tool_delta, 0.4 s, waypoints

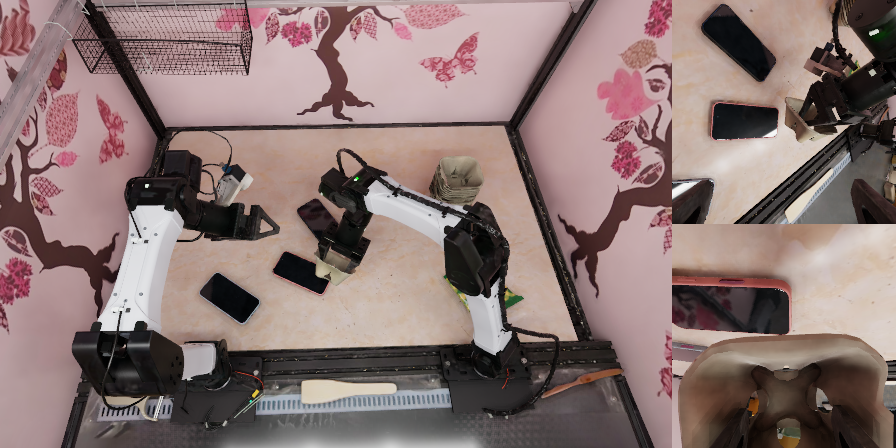R -1 808 341, -33 84 -43, 89 14 -43, 53. L -160 680 367, 64 75 18, 77 -58 -27, 92. Camera 917, 0 87 49, 100 0 0

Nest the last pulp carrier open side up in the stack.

R521542397490536480510 L499501500500501500501
